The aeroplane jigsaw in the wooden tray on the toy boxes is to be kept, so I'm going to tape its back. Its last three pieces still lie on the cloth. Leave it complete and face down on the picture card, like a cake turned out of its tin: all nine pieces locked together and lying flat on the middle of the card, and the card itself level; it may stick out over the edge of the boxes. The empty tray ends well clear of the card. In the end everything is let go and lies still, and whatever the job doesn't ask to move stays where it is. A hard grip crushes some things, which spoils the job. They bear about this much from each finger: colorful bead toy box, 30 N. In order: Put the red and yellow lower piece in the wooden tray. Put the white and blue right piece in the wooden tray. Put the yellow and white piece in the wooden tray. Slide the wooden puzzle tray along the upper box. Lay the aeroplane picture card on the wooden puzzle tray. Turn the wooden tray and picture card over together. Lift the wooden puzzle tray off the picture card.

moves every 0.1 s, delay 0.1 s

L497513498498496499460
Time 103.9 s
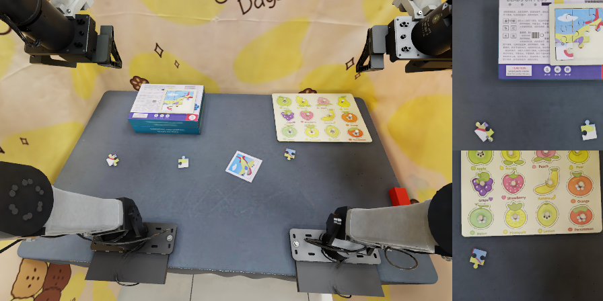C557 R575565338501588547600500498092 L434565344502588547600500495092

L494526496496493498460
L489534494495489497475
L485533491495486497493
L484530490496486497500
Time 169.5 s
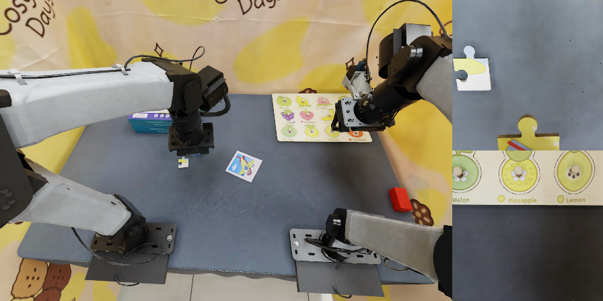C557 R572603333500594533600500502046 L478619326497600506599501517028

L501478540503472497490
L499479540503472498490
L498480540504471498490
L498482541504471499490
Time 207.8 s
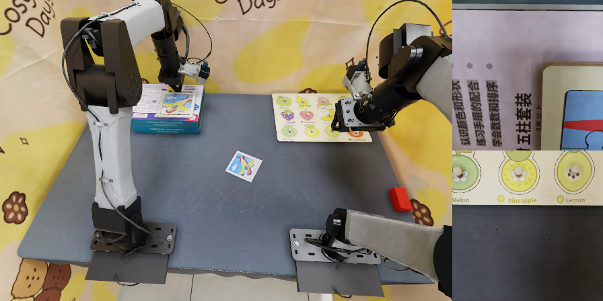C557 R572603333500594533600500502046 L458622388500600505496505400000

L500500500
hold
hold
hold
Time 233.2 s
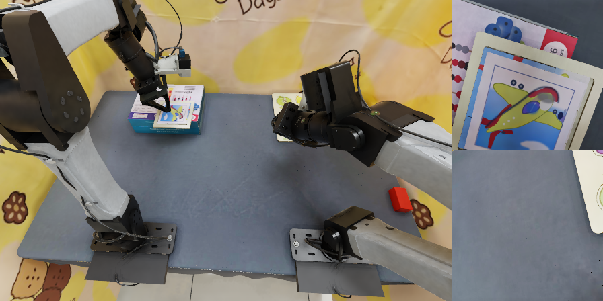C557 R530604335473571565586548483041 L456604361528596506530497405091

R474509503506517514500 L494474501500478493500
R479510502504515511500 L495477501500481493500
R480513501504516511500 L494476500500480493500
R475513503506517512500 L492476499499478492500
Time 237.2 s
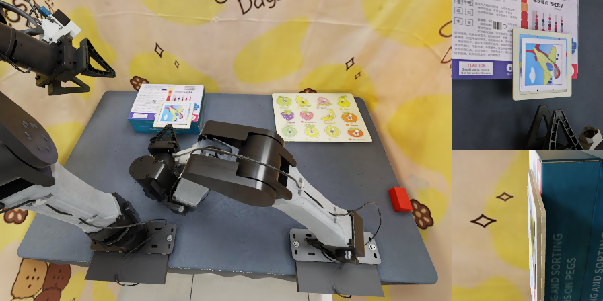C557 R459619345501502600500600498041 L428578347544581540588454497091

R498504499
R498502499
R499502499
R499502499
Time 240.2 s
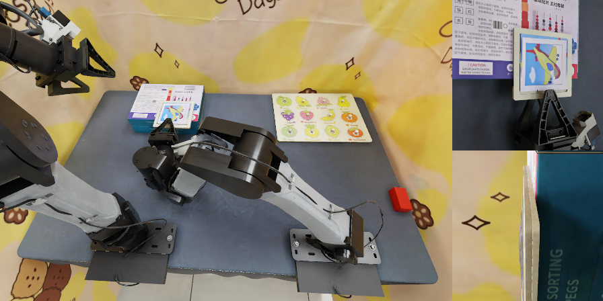C557 R457621353501501600502600499041 L428578347544581540588453497091

hold
R502499502501500500480
R504499505501500500480
R505501505500500499490
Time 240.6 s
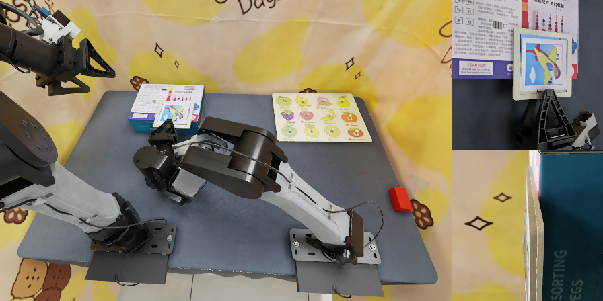C557 R457620353501500600501600500022 L428578347544581540588453497091

R505502505
R504502504
R504502502500499499479
R503502500500499499479
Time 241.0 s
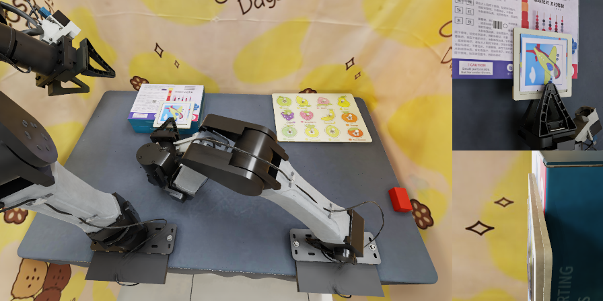C557 R458620355502499600501600501006 L428578347544581540588453497091

R503503499499499498495
R503504498499500498495
R503504498499500498495
R503504498
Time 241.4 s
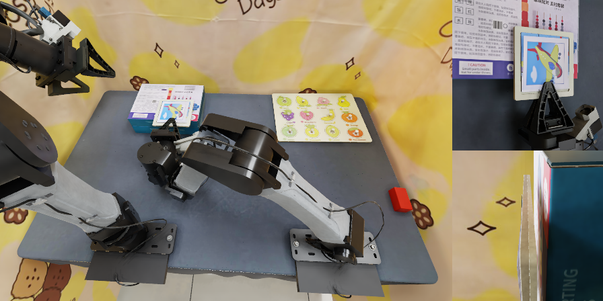C557 R458619356501499600500600501006 L428578347544581540588453497091

R503504498
R502503499
hold
hold
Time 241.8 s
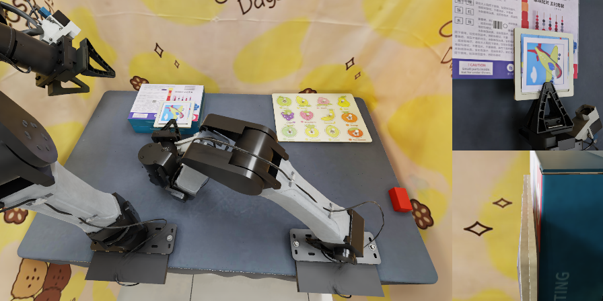C557 R459620355501500600501600500006 L428578347544581540588453497091

hold
R501495499
R501490499
R501474498500500494495
R500460497500500489495
R500441498501500483495
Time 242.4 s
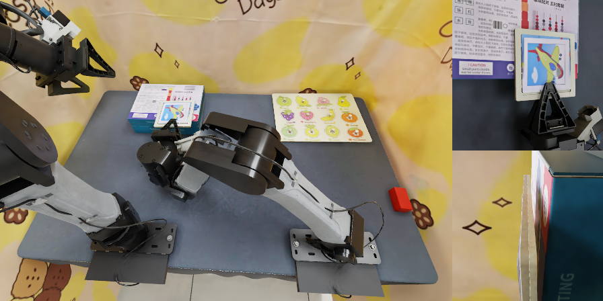C557 R459618355501502600510599498006 L428578347544581540588453497091

R499427499502500481495
R499439500503500466495
R499459500502500452495
R498481500501500438495
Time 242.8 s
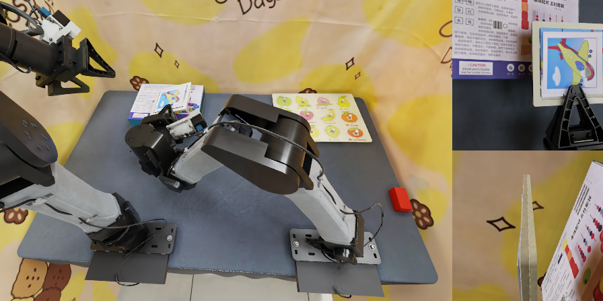C557 R459603355501501600540592499006 L428578347544581540588453497091

R497486500501500431495
R497484500501500429495
R498484500501500428495
R498484500501500428495
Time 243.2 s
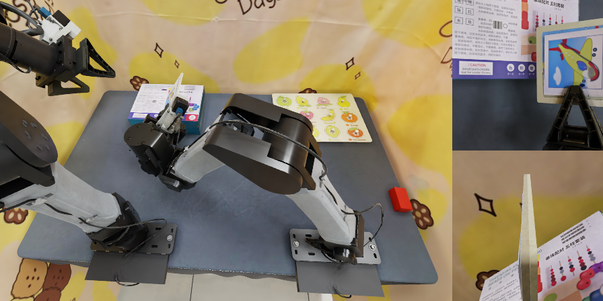C557 R459604355501502600590543499006 L428578347544581540588453497091

R497484500501500427495
R497484500501500427495
R497484500501500427495
R497484500501500427495
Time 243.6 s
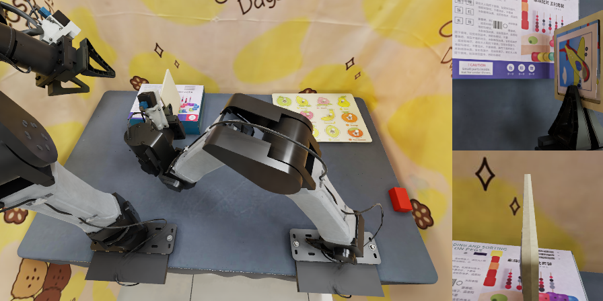C557 R459604355501502600596471500006 L428578347544581540588453497091

R498484500501500428495
R498484500501500428495
R497484500501500428495
R497498500501500441495
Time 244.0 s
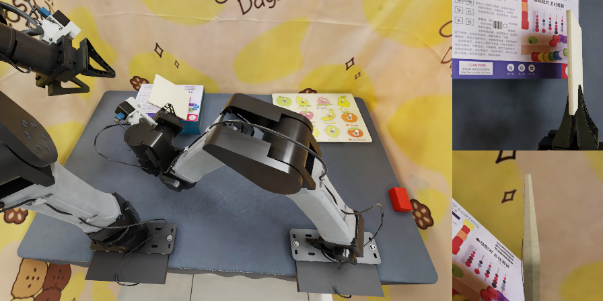C557 R459604355501502600550413501006 L428578347544581540588453497091

R498511500501500455495
R498511501502500473495
R498522500501500478495
R498523500500500483495
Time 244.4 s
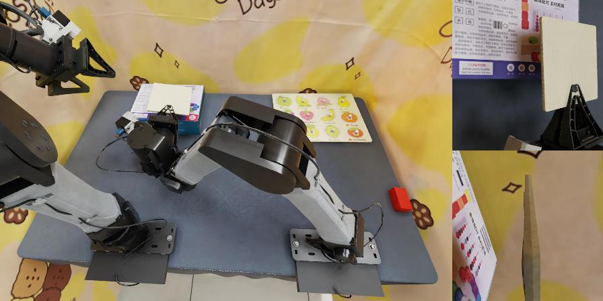C557 R459607355501500600515401500006 L428578347544581540588454497091

R499524499500500485495
R499519499500500489495
R499515499501501493495
R499512500
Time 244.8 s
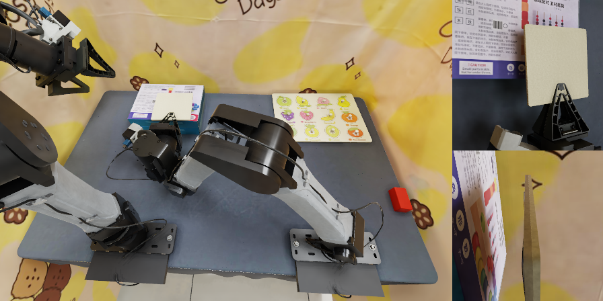C557 R459614355501501600501400501006 L428578347544581540588454497091

R499511500
R498508500
R498506500
R498506500501500503495
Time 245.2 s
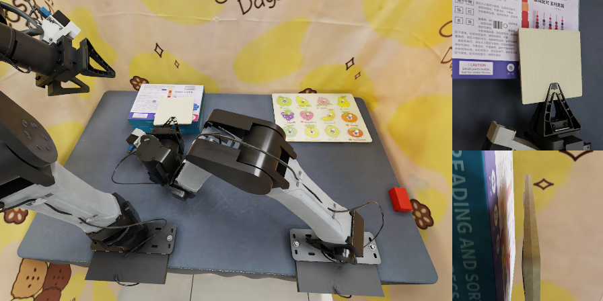C557 R459618355501501600497400501006 L428578347544581540588454497091

R497504500501500503495
R497502500501500503495
R497501501501500504495
R497499501501500504495
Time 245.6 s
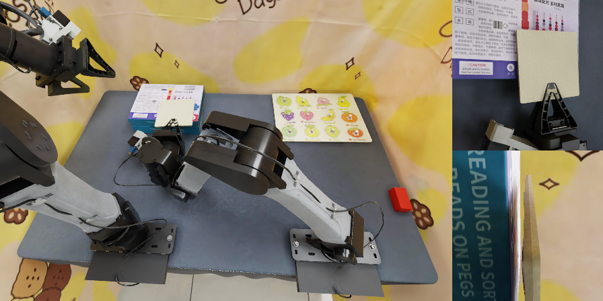C557 R459620355501501600497400501006 L428578347544581540588454497091

R497499500501500504495
R497499500501500504495
R497499500501501504495
R498498501501501504495
R497497501501500504495
R497497501501500503495
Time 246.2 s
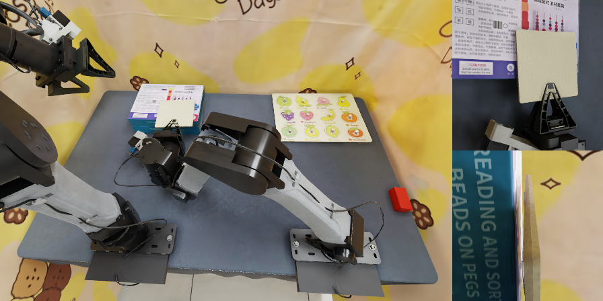C557 R459620355501501600498400501006 L428578347544581540588454497091

R498496501
R498497501
R499497500
R499498500
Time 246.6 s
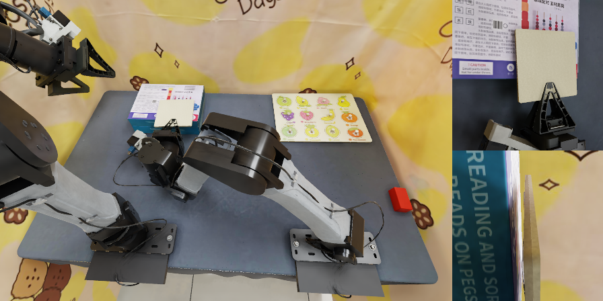C557 R459620355501500600500400500006 L428578347544581540588454497091

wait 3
R500501500
hold
hold
R500502500500500500527
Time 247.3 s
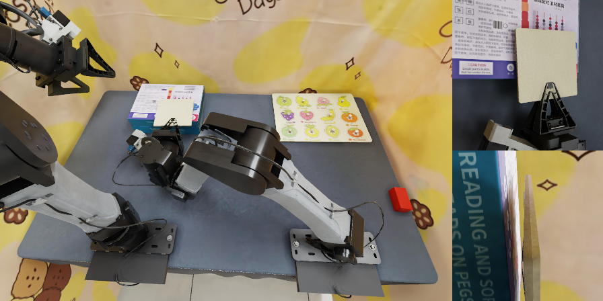C557 R459619355501500600500400500006 L428578347544581540588454497091

R500502500500500500527
R500501500500500499518
hold
hold
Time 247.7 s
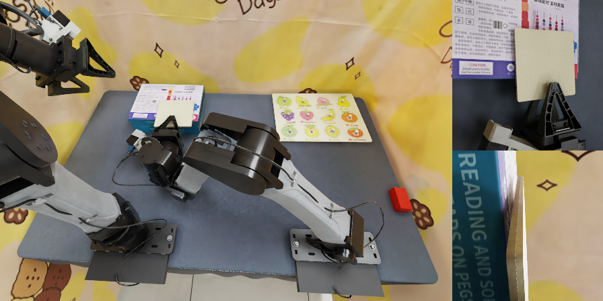C557 R459620355501500600501400500032 L428578347544581540588454497091

hold
R501501496
R500500492
R501501491
R501501488
R501501487
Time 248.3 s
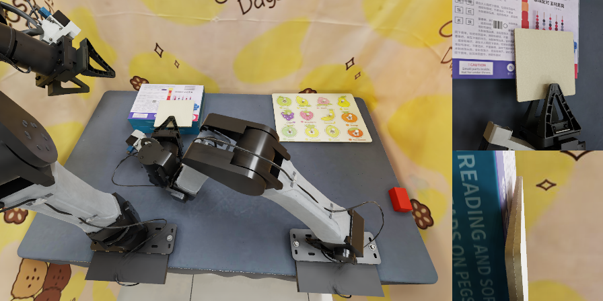C557 R458619354501499600502400499032 L428578347544581540588454497091

R502502488
R504502489
R505502489
R505502491
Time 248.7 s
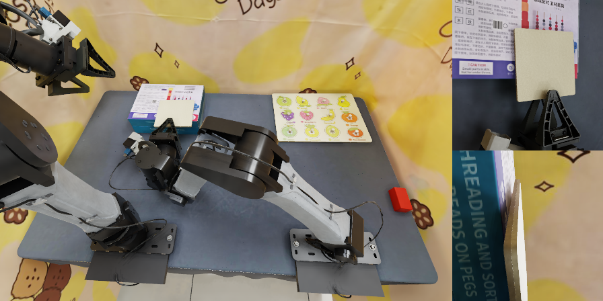C557 R457619352501499600503400499032 L428578347544581540588454497091

R505503492499501497500
R505502494499501497500
R505502495
R505502495
